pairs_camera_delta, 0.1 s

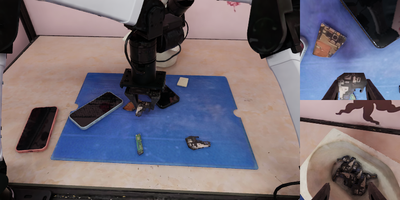R 36 -256 735, -29 9 95, 96 -3 29, 54. L -15 11 562, 0 74 67, 99 9 -9, 36. Camera 445, 0 -74 -68

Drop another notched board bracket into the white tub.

R: position x=+26 y=+8 z=-30 rotation rx=-1.6 ry=+1.2 rz=-4.2 grip=+1 | L: position x=+5 y=-42 z=+11 rotation rx=+3.0 ry=+0.8 rz=-3.0 grip=-36
